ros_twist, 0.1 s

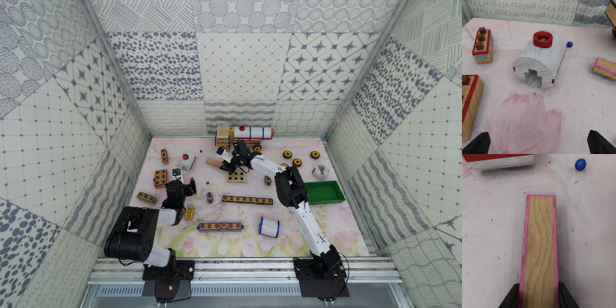R 505 97 25, 26 69 -68, 93 -37 -3, 31. L 375 293 77, 90 8 -42, 11 -99 4, 87. Camera -112 59 894, 63 -1 -78, -1 -100 0

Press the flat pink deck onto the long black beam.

right_twist: {linear: {x: -0.100, y: -0.069, z: 0.049}, angular: {x: -0.03, y: 0.04, z: 0.14}}
right_gripper: {position: 0.000}
left_twist: {linear: {x: 0.000, y: 0.000, z: 0.000}, angular: {x: 0.00, y: 0.00, z: 0.00}}
left_gripper: {position: 0.087}
